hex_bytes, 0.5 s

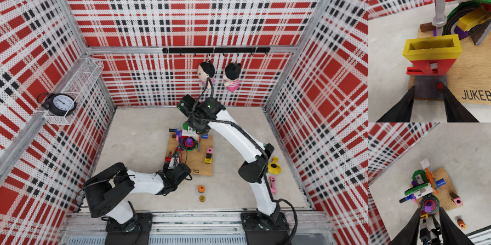R 70 604 482, 7 86 50, 83 23 -51, 36. L -61 827 387, -1 63 78, 98 16 -11, 54. Camera 880, 0 77 64, 100 0 0

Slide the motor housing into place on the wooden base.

8008008008008008009B97AD80483D82281E8326E8
